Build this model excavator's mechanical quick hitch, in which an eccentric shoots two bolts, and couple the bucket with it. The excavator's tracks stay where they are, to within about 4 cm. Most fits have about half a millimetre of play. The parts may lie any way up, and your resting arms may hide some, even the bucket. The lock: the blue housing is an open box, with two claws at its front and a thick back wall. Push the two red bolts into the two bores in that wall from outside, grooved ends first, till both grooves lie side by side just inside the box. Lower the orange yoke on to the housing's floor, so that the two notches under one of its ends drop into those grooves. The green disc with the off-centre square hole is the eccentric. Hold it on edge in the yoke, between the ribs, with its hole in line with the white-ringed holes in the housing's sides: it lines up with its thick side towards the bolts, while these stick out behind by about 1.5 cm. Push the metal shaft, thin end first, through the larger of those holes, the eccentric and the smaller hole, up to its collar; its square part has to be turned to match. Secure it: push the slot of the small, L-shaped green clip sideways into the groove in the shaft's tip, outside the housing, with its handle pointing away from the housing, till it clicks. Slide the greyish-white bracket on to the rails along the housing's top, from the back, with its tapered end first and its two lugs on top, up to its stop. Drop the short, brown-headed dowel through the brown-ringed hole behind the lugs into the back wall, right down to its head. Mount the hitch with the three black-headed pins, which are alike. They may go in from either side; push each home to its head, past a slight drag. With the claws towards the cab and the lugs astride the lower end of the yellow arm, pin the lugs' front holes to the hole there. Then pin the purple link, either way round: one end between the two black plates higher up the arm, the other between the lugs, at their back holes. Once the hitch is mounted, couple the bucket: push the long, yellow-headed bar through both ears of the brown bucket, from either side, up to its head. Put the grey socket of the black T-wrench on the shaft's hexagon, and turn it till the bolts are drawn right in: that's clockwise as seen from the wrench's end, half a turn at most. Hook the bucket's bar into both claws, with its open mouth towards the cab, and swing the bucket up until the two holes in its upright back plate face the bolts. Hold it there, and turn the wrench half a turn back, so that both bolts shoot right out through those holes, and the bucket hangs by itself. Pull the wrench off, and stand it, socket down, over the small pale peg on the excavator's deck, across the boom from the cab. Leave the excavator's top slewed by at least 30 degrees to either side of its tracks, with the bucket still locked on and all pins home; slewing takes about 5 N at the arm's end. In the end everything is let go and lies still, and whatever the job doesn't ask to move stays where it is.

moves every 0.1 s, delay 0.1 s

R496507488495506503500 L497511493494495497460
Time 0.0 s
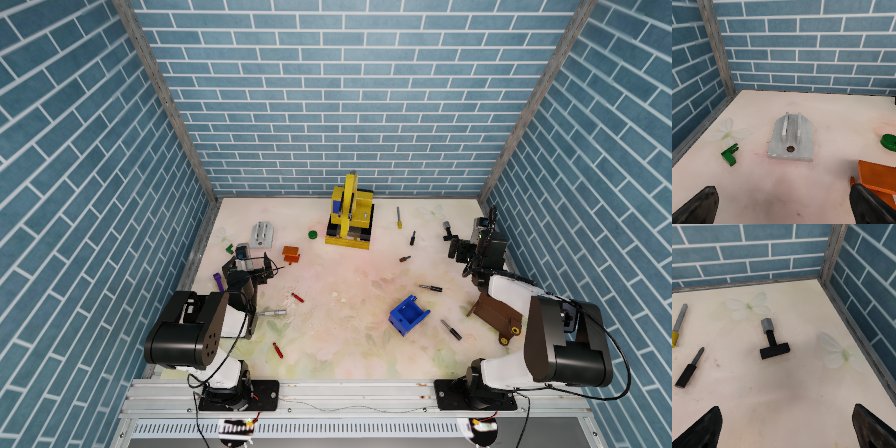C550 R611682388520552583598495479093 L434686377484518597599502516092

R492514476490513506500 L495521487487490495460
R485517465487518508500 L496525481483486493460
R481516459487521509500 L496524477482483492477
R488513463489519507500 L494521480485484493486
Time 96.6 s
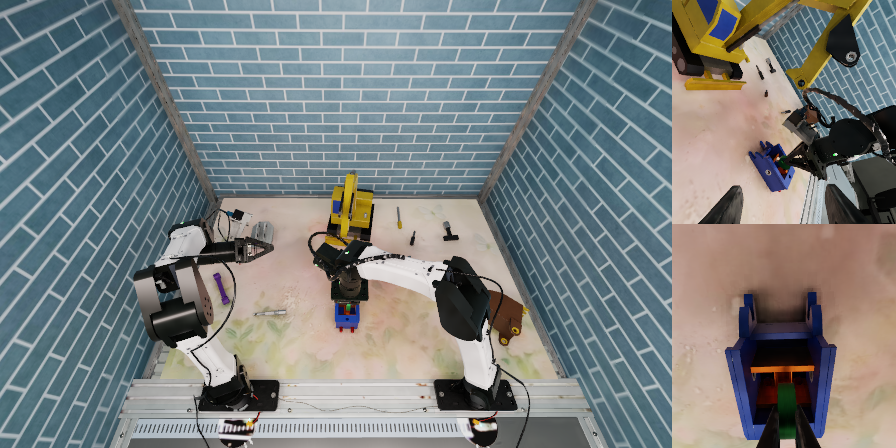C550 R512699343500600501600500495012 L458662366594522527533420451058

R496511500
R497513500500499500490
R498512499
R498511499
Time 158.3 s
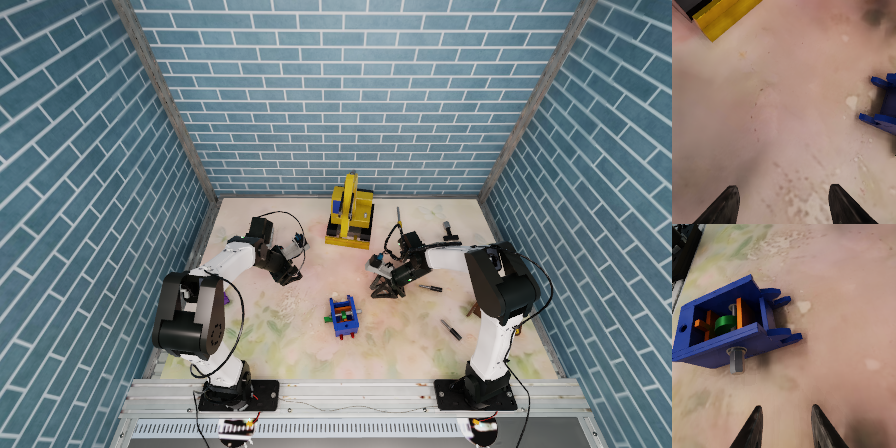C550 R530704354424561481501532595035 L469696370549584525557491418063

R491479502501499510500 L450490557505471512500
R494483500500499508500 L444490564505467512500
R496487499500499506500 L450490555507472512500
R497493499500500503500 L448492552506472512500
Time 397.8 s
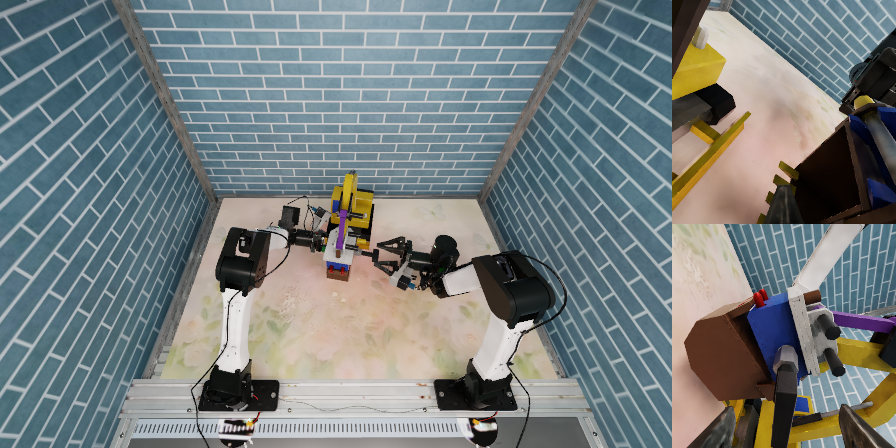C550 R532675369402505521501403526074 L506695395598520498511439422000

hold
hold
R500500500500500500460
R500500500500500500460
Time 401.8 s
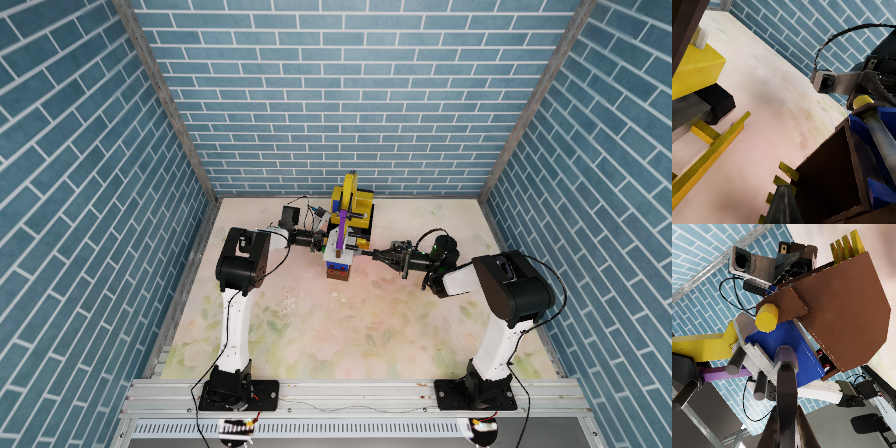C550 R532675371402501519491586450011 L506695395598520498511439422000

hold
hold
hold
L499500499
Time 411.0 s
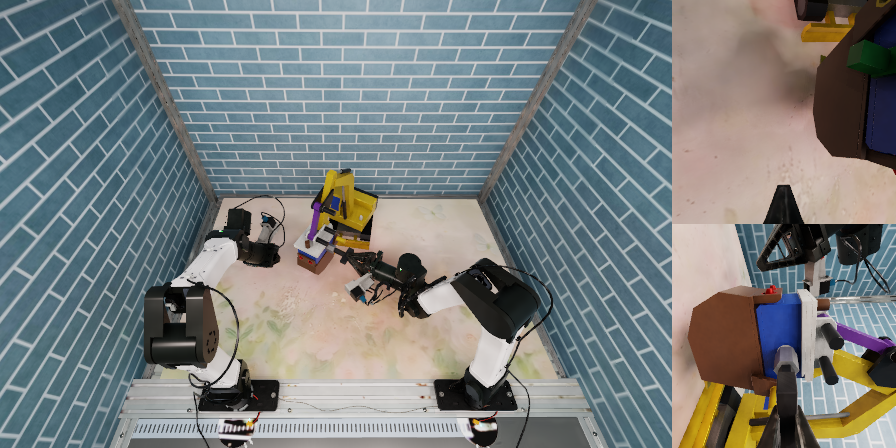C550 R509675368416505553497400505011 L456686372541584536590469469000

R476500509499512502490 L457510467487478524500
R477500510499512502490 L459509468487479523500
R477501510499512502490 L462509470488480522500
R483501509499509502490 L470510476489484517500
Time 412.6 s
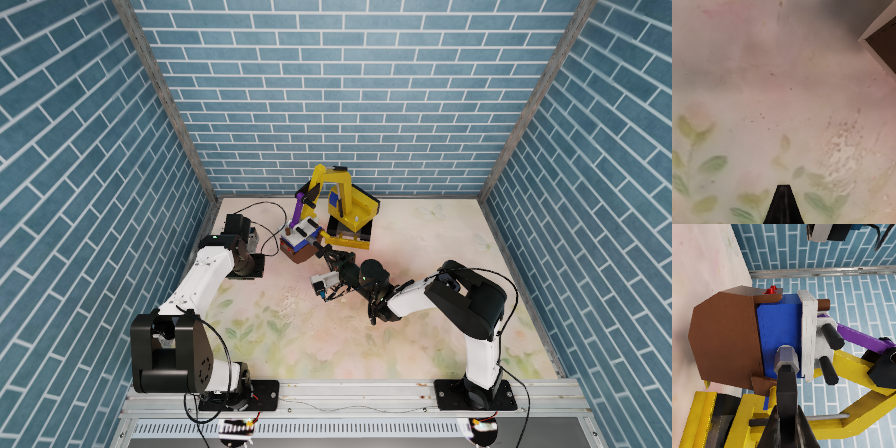C550 R492675373431506572497400505011 L440686359501596530600499500000

R494500503
R495500503
R495500503
R495500503
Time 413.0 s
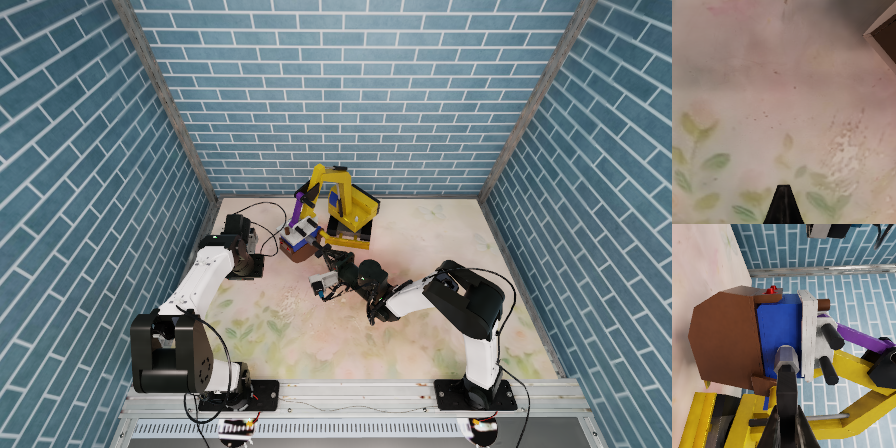C550 R492675373432505573498400505011 L440686359500596529600500501000

R496500502
R498499501
hold
hold
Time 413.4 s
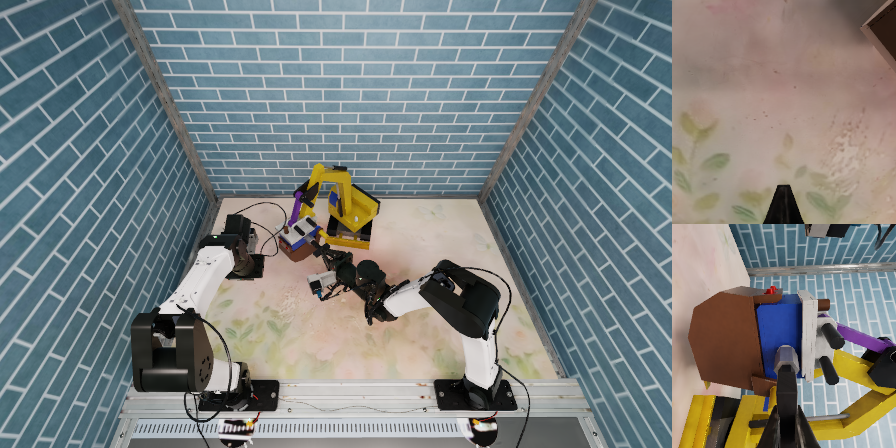C550 R491675374432504574498400505011 L440686359500596529600500501000

hold
R501499501
R502500502500500500490
R502500502500501500540
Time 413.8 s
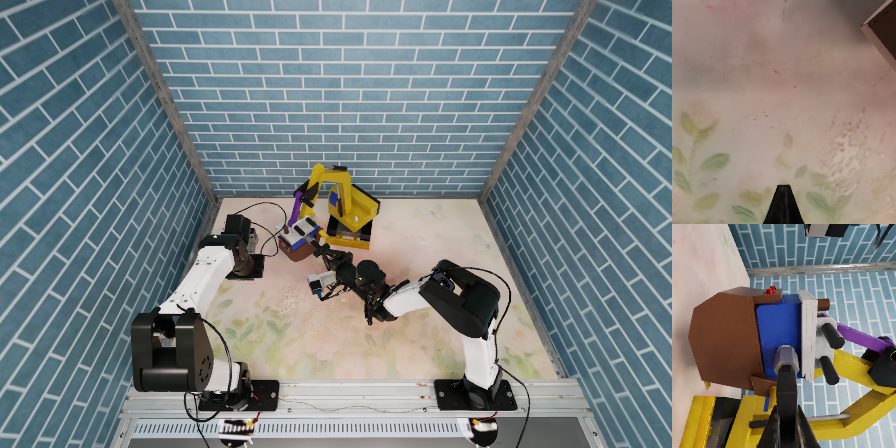C550 R491675374432504574499400505011 L440686359500596529600500501000

R502500502500501500540
R502499502501501500540
R503495502502501501533
R503493502502501502528
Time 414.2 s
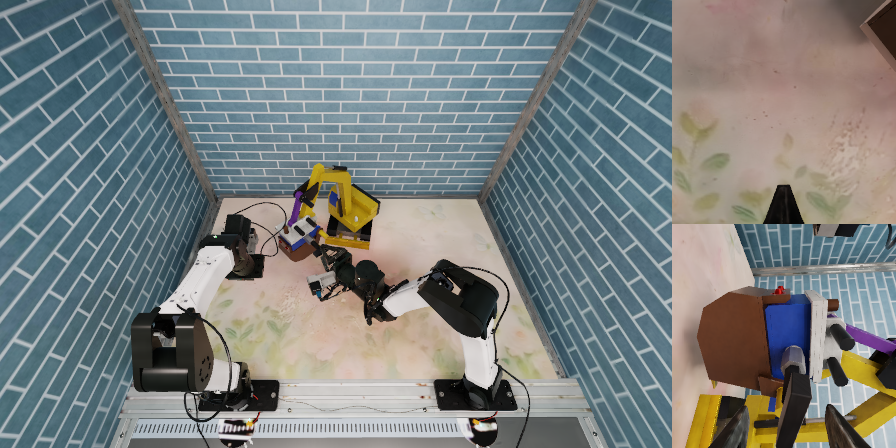C550 R491677374433507574497400506062 L440686359500596529600500501000

R503493501502501502512
R502493501
R502493500
R502495500
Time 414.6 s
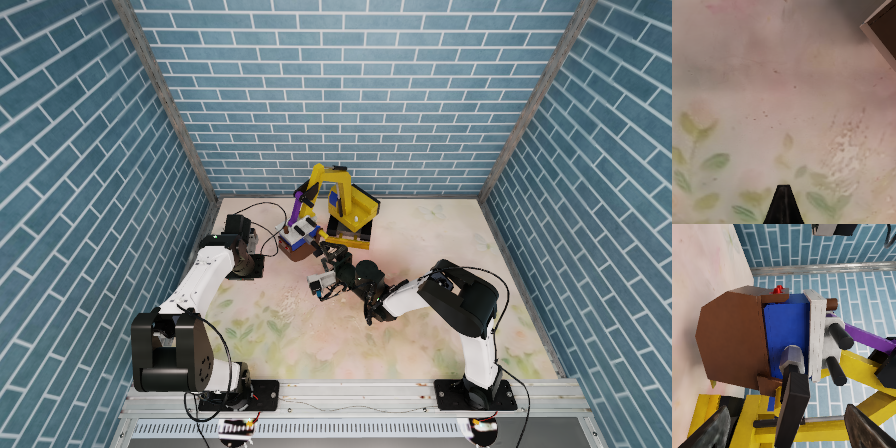C550 R491677374433506574498400506082 L440686359500596529600500501000

R501496499
R501498499492500510500
R501499499482500519500
R501500499468500534500
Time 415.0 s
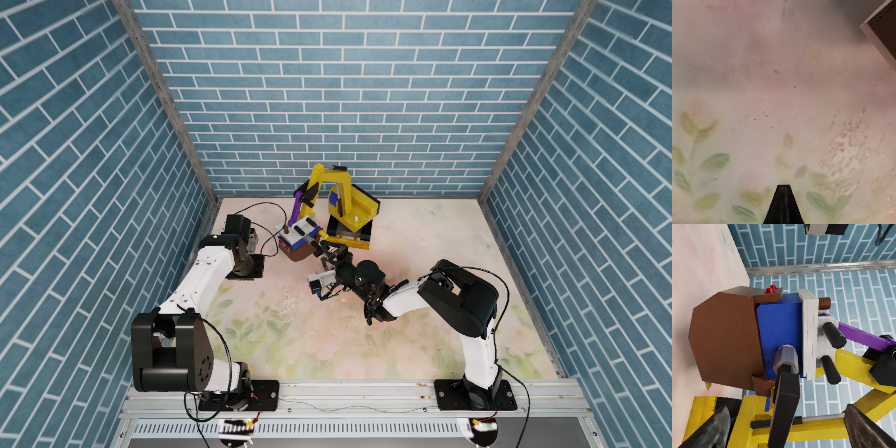C550 R491675374433504574502400507082 L440686359500596529600500501000

R501500499457500545500
R501500499450500553500
R501500499446500557500
R501500499444500559500
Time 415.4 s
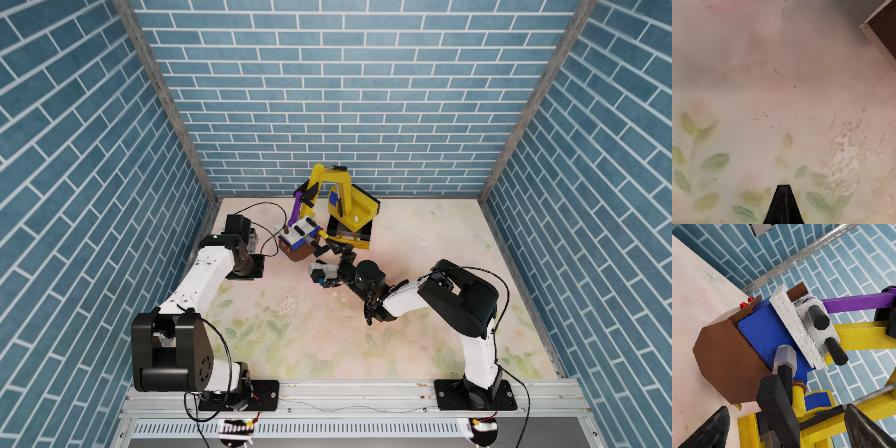C550 R491675374432504573539417541082 L440686359500596529600500501000

R501500499443500560500
R501500499443500560500
R501500499442500560500
R501500499442500561500
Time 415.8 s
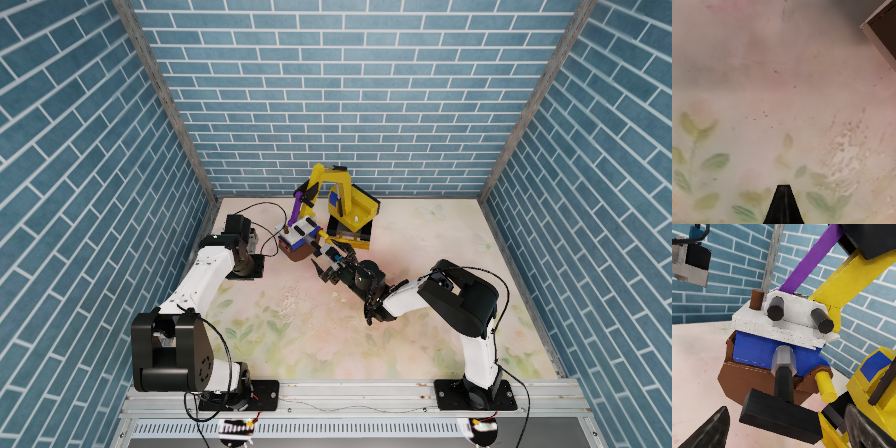C550 R491674375431504572570479568082 L440686359500596529600500501000

R501500499442500561500
R501500499442500560500
R501500499443500560500
R501500499443500560500
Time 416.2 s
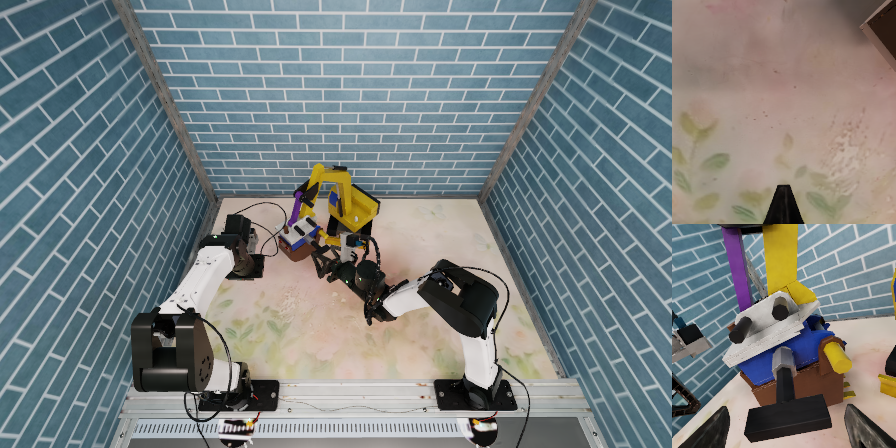C550 R492675375430503572562554558082 L440686359500596529600500501000

R501500499443500560500
R501500499449500553500
R501500499455500547500
R502501499470506532500
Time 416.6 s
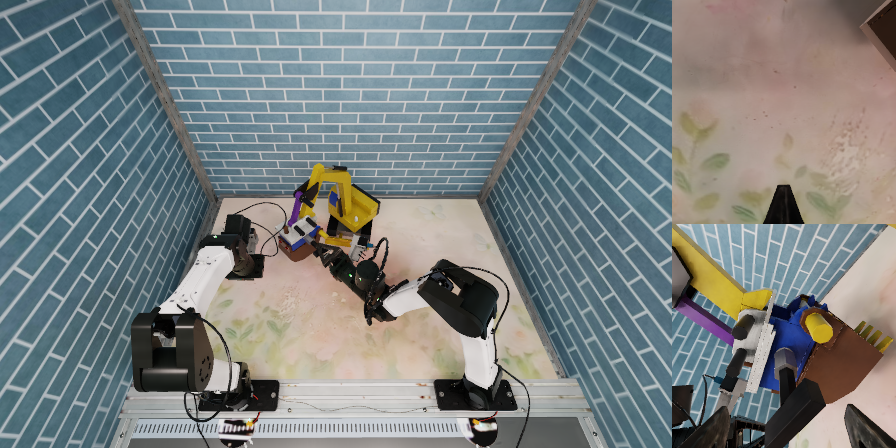C550 R492675375430501572519597517082 L440686359500596529600500501000

R503501500482512519500
R505502502490518509500
R503502500494522504500
R503502502496525501500
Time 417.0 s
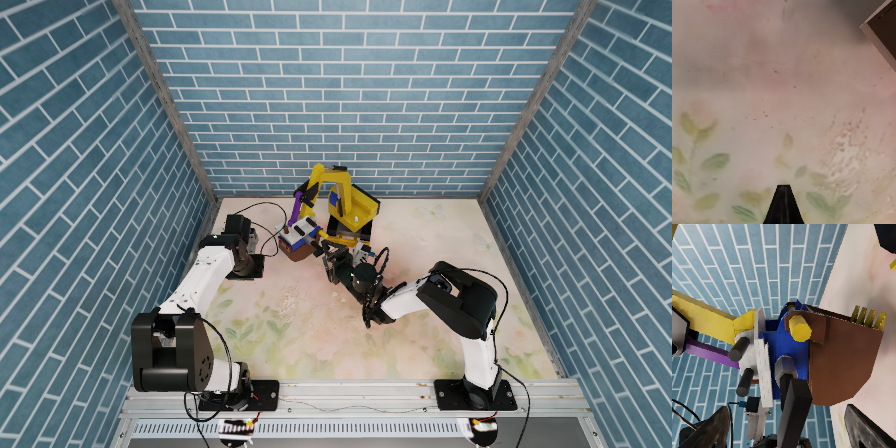C550 R493675376439501579499600498082 L440686359500596529600500501000

R505505504496527499500
R507511504496528497500
R509516504495528496500
R509517502495528495500
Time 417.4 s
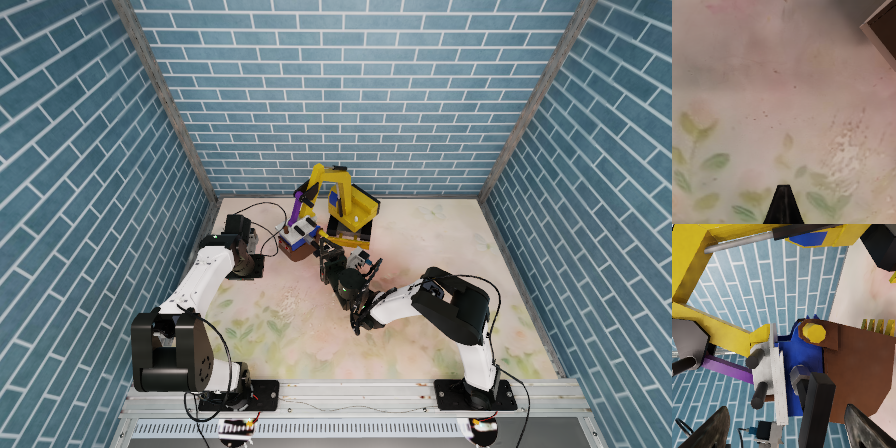C550 R492672376459499591495600499082 L440686359500596529600500501000

R509516501496528495500
R508514500496528494500
R507515499496527494500
R507514499496525494500
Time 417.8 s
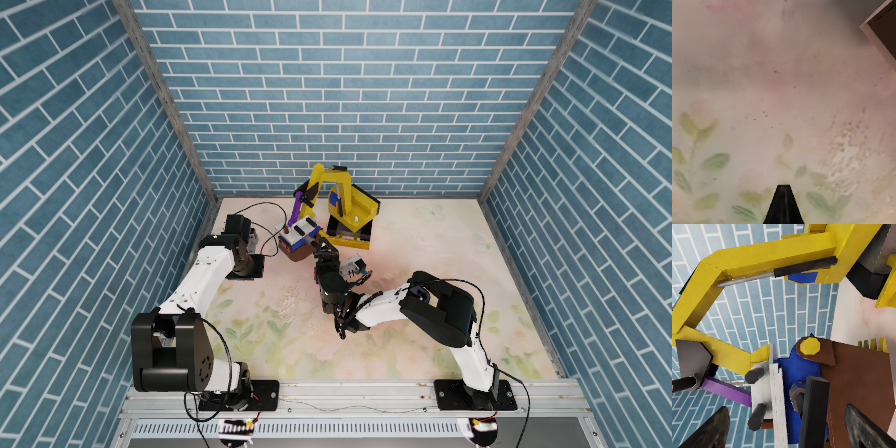C550 R493672376484500599494600499082 L440686359500596529600500501000

R506514498496523493500
R505514498496518493500
R502514497496513494500
R502514497496507494500
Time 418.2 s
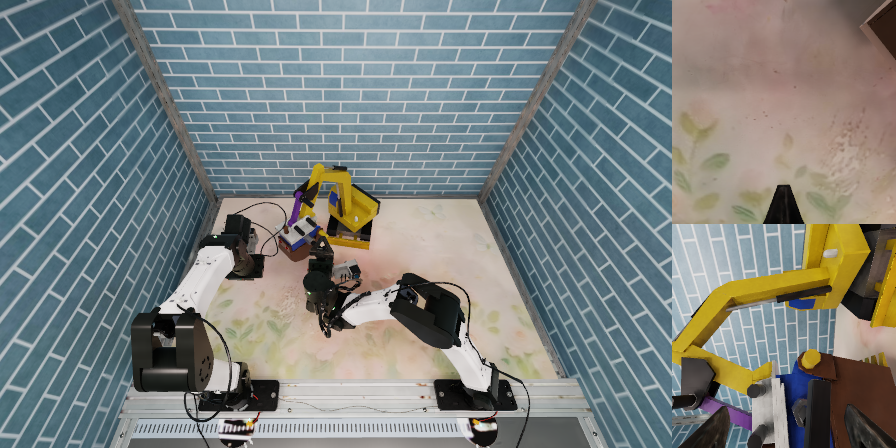C550 R493672377505501600494600499082 L440686359500596529600500501000

R501514497497504494500
R499514496497502494500
R498513497497500494500
R497512497497500494500
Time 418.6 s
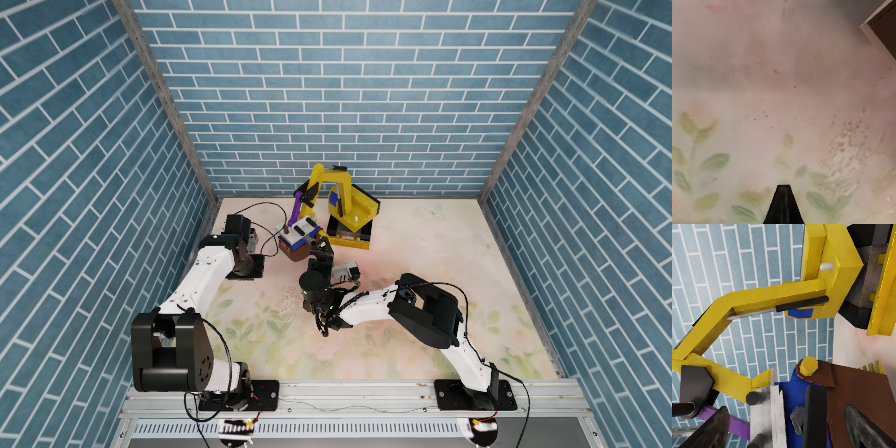C550 R495672376510502599494600499082 L440686359500596529600500501000

R497510497498499495500
R497507498499499497500
R499504499
hold
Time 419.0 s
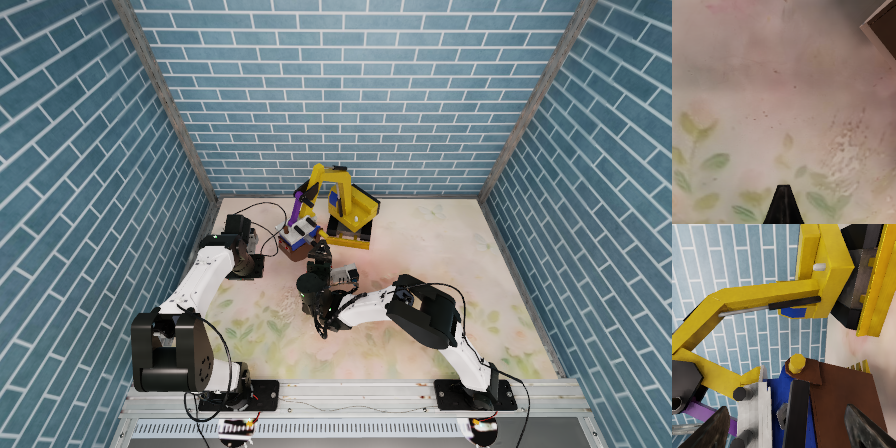C550 R494675376510503599498600497082 L440686359500596529600500501000

hold
hold
R500499500500500499460
R500499500500500499460
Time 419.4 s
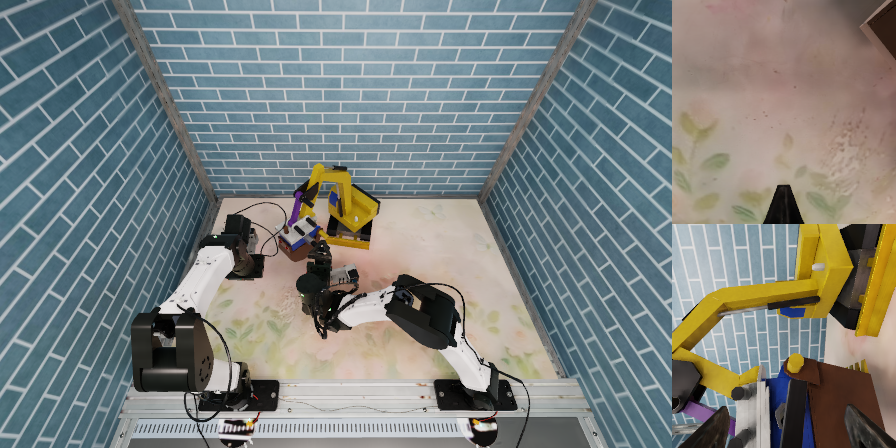C550 R494675376510503599498600497073 L440686359500596529600500501000

R500499500500500500460
R500499500500500500464
R500499500500500500472
R500499500500500500492
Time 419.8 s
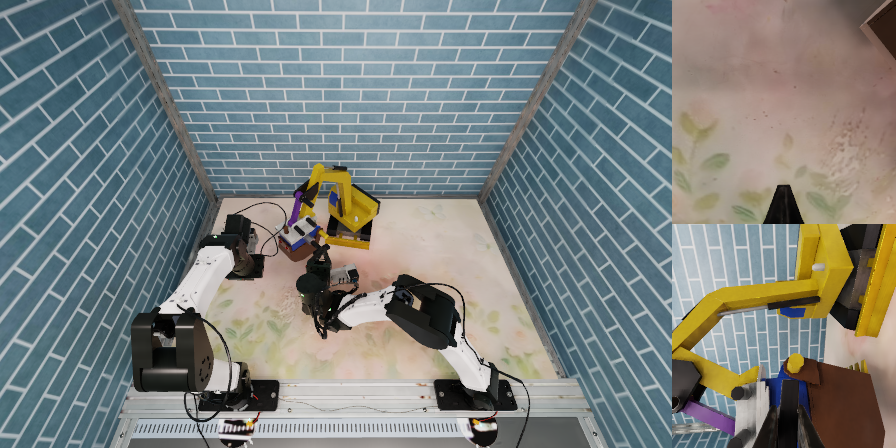C550 R494675376510503599499600497013 L440686359500596529600500501000

R500499500500500500495
hold
hold
R502499498
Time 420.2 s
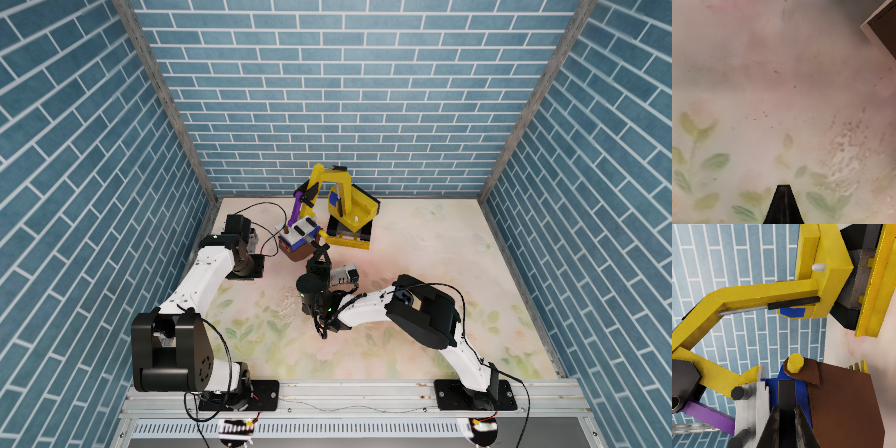C550 R494675376510503599499600497012 L440686359500596529600500501000

R504499496
R507499493
R510499490
R513498487
R514498485
R515498484
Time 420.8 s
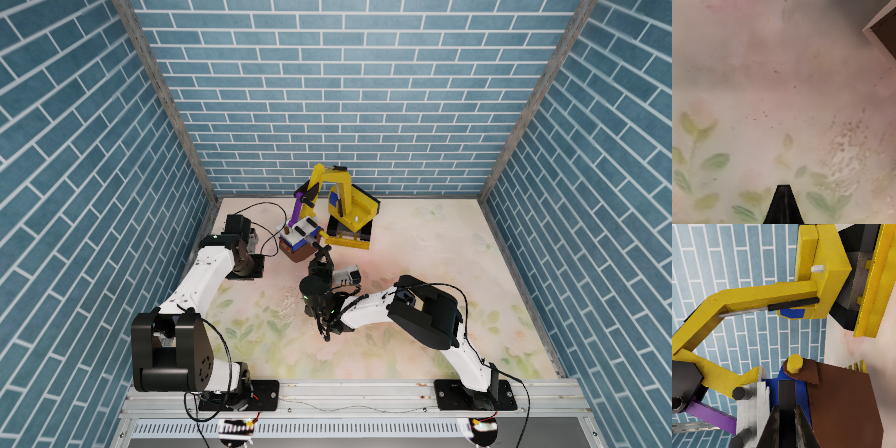C550 R495675374508503600498600497012 L440686359500596529600500501000

R514498484
R513498484
R512498484
R511498485
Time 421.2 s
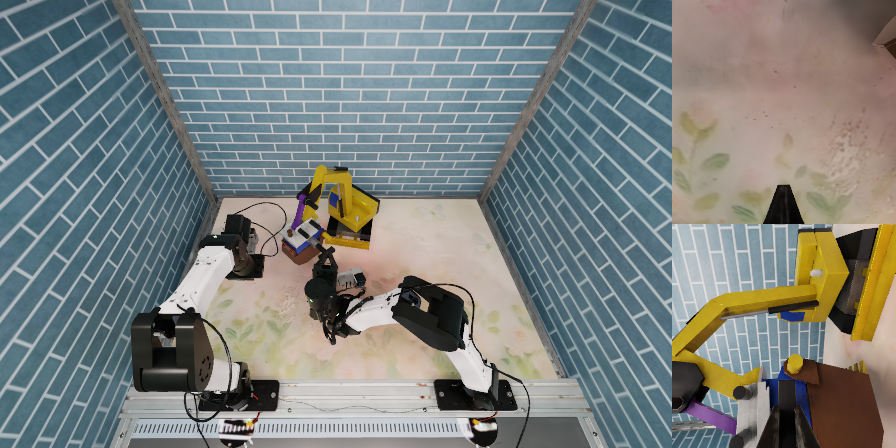C550 R498675372507503600498600497012 L440686359500596529600500501000

R511499484
R511499483
R511499483499503499490
R509499484499503499490
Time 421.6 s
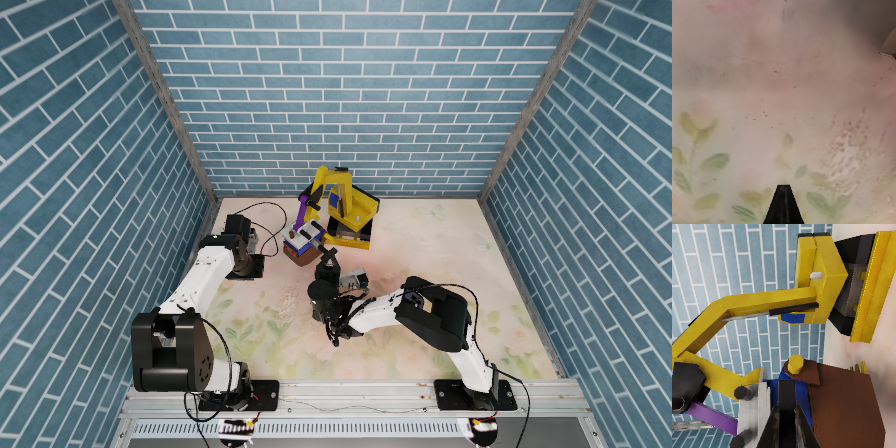C550 R500675371507503600497600497012 L440686359500596529600500501000

R507499485499503498490
R507499485500503498490
R506499486500503498490
R506499486500503498490
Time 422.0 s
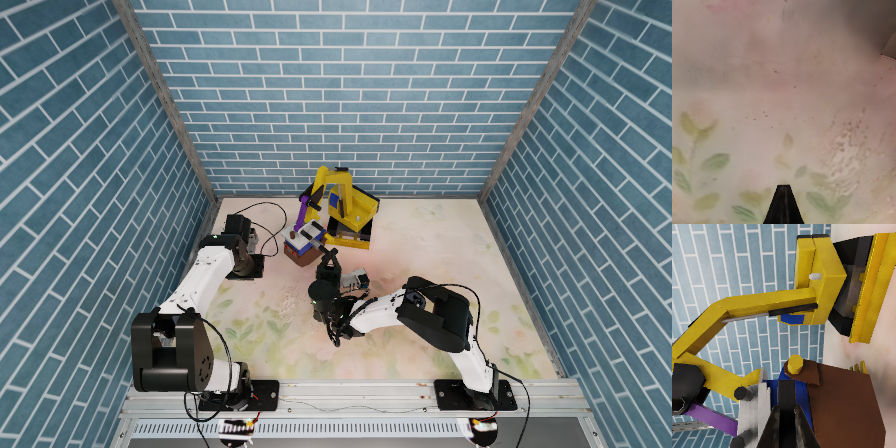C550 R500675371507503600497600497011 L440686359500596529600500501000

R506499486500503498490
R506499486500503498490
R506499486500503498490
R506499486500503498490
R506499486500503498490
R506499486500503498490
R506499486500503498490
R506499486500503498490
R505501488498502498490 L504498508507505497540
R503502491497500499490 L508495516514510495540
R502502494496499501490 L513494520519514492540
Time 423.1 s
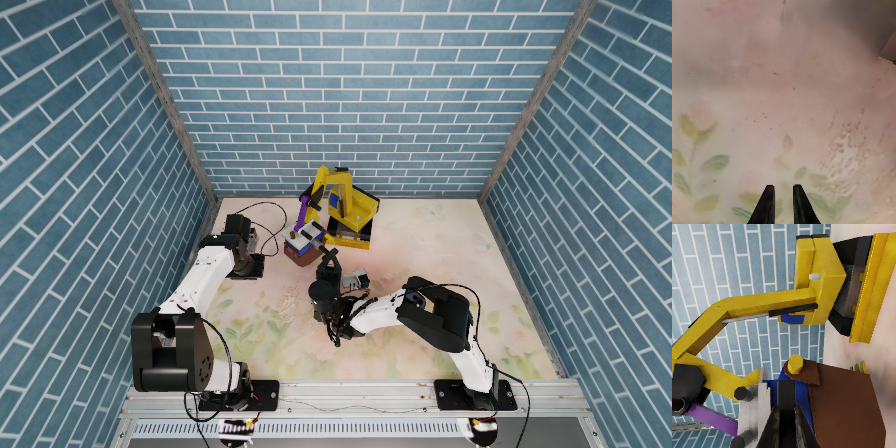C550 R500675371507504600496600497012 L440686360501595531600499499027

R501501498495497502490 L514493519522516491540
R499501501495497502490 L514492519525517491540
R498501504495497502490 L515491519526518490525
R495501506496499501490 L516490519527519490508
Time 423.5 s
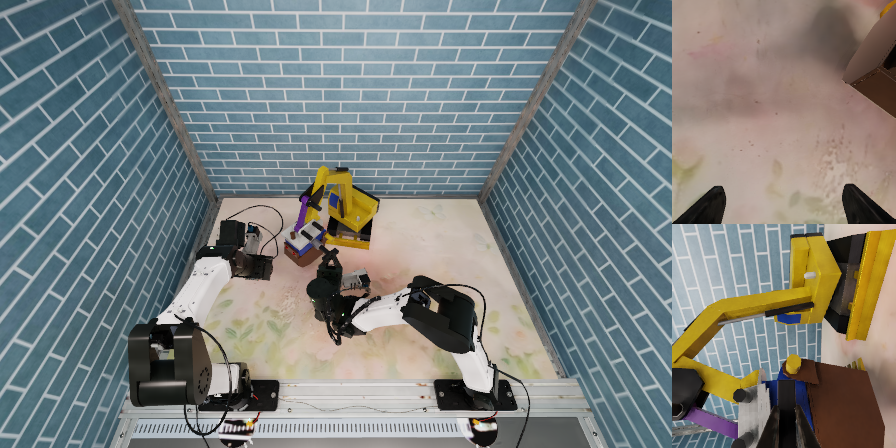C550 R500675371506507600494600494012 L443687364514588545599492486085

R493501508496500501490 L517487521528520490500
R489500507497502500490 L518486520529520491500
R485502506498503501490 L518484519529520491500
R484502507499504501490 L517483518529520491500
